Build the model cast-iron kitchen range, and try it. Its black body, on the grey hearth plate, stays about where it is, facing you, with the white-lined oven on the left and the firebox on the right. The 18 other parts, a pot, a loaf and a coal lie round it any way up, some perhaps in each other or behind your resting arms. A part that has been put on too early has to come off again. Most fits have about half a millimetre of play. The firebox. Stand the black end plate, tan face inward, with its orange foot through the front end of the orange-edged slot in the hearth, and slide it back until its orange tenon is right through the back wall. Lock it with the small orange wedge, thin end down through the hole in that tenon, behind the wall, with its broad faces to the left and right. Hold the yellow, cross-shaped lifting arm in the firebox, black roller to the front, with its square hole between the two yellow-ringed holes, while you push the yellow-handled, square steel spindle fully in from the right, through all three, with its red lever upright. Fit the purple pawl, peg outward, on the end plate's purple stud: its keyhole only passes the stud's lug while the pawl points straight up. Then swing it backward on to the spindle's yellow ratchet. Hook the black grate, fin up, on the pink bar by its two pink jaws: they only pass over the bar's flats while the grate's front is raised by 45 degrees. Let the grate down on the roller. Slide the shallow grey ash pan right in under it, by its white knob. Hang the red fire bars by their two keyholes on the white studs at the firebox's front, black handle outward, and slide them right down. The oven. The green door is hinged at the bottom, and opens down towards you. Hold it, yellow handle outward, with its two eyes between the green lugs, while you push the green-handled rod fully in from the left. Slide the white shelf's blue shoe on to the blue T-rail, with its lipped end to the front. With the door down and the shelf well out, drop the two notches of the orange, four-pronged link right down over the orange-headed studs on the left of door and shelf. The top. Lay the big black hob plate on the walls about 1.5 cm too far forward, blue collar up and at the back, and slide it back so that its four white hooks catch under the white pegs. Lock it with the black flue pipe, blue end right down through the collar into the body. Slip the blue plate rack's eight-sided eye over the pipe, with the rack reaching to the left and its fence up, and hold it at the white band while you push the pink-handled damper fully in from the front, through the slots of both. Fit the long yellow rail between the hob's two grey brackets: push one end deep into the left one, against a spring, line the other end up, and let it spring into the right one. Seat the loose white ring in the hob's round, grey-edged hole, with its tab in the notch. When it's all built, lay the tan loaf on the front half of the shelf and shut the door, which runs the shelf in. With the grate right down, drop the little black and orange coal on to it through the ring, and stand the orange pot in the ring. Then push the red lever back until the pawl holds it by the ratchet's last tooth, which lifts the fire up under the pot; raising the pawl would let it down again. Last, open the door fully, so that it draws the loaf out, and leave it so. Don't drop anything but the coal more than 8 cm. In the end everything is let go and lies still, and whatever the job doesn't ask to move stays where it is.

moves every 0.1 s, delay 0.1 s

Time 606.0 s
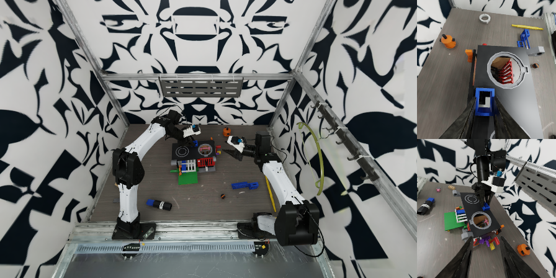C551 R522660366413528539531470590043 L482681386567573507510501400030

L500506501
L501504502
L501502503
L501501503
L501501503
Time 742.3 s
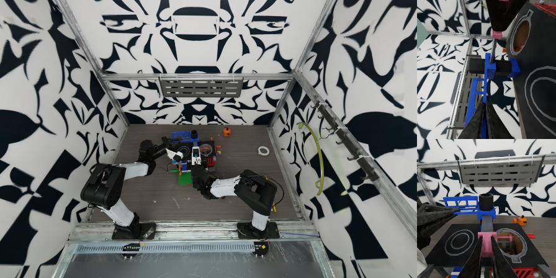C551 R486675370485500599599503515013 L465672386579502562499600499005

L500498500
R499500503500499500490 L500498500
R499500505499497499490 L500498500
R498500507 L500498500
R499500509500498500490 L500498500
R499499510 L500497500
R498499511 L500497500
R498499512 L500497500
R498499513 L500497500
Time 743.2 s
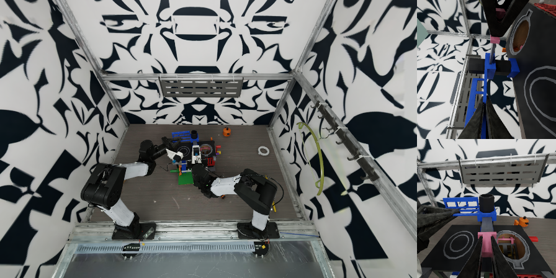C551 R486675372483500599599503517013 L465672386579502562499600499005

R499499513500501500490 L500497500
R499499512 L500498500
R500499509 L500497500
R500499506 L500498500
R501499505 L500498500
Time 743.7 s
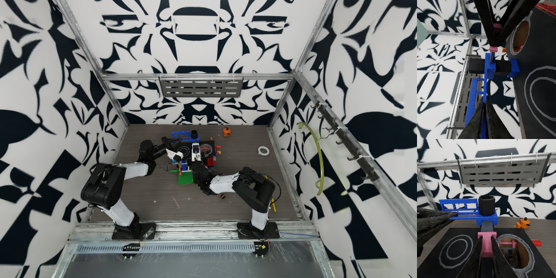C551 R486675375483500599599503517013 L465672386579502562499600499005

R501499505 L500498500
R501499505 L500498500
R501499505 L500498500
R501499504 L500498500
R501499502 L500498500
L500498500
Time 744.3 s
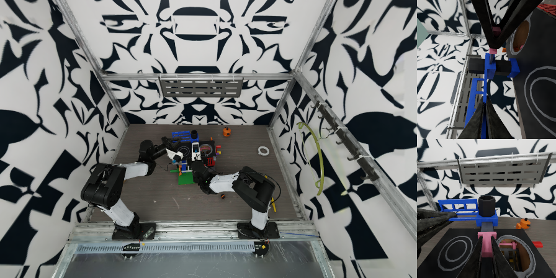C551 R485675376483500599599503517013 L465672386579502562499600499005

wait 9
R500500502
R499501503500500500490
R499501505
R499501507
R499501508
R498501509
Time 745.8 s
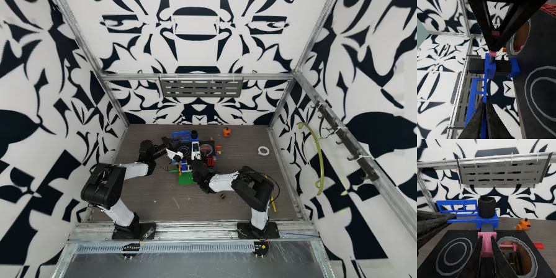C551 R485675378484500599599503516013 L465672386579501562499600499005

R499501509
R499501510
R499501510
R500500510
R500500510
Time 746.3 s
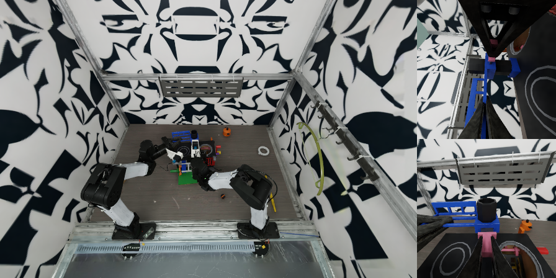C551 R485675381484500599599503516013 L465672386579501562499600500005

R501500510
R501500508
R501500505
R501501503
R501501502
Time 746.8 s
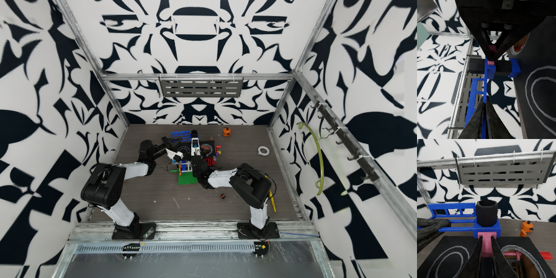C551 R485675383483500599599503517013 L465672386579501562499600500005

R501501502
R501501502
R501501502
R501501502
R501501501
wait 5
L500500500499500500518
L500500500499500500518
L500500500499500500514
hold
L499502501
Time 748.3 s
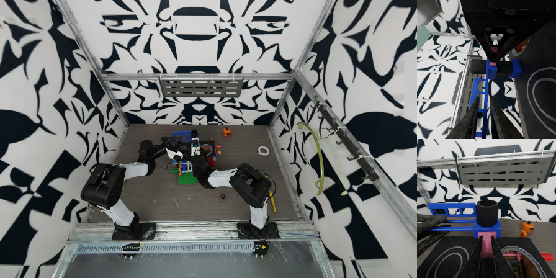C551 R485675383483500599599503517013 L465671386579500561499600500022

L499503501
L500503501
L499504501
L499504501
L500503501
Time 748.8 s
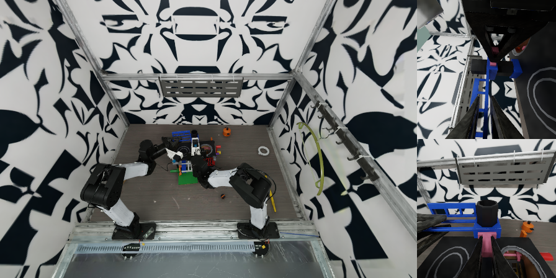C551 R485675383483500599599503517013 L465671386579501561499600500022

L500502501
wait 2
R499500498
R497499495500498500490
R497499495
R498499496
R498499496
R498499495
R498499495
R498499496
R498500496
R498500496
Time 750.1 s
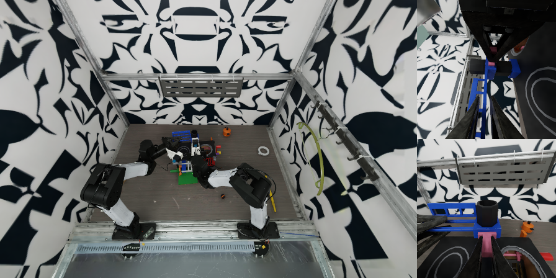C551 R485675383483500599599503517013 L465671386579502561499600499022

R498500496
R498499496
R498499497
R498499497
R498499497
R499499498
hold
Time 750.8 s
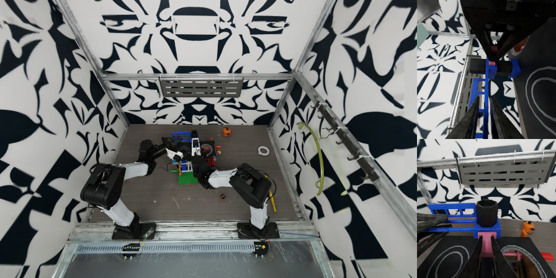C551 R485675383482500598598503518013 L465671386579502561499600499022

hold
R500499499500501500522
R500499499500501500522
R500499500500501501518
R497494500
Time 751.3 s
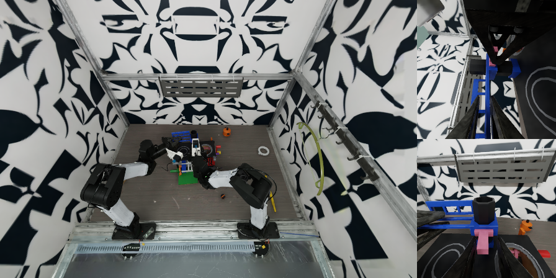C551 R486677383484502599599501516034 L465671386579502561499600499022

R496492500502499503500
R496492500502499503500
R496492500502499503500
R496492500502499503500
R496493500502499503500
R497493500502499503500
R498494501
R498497501
